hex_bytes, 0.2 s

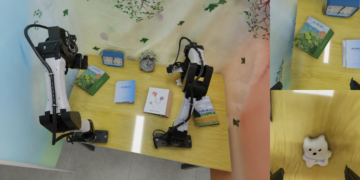R 307 886 570, 0 100 -3, 3 3 100, 83. L -279 642 488, 2 89 45, 100 0 -5, 92. Camera 952, 0 88 48, 100 0 0

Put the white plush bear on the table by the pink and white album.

8058047FE8067F97F81AA800800800800800800000
